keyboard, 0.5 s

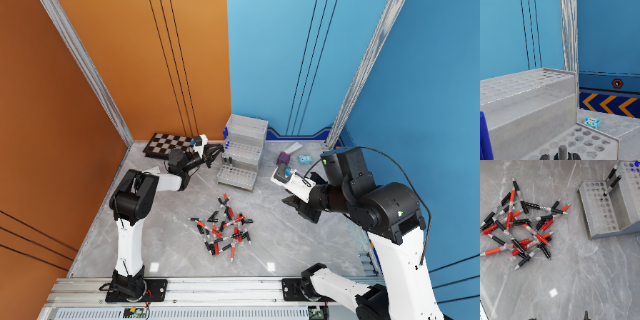R 129 484 283, -49 73 48, 47 -24 85, 28. L -83 644 619, 87 -19 46, 47 6 -88, 14. Camera 878, 0 76 65, 100 0 0

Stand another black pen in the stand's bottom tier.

R> x1 L> d5 f28 w5 j1 x14
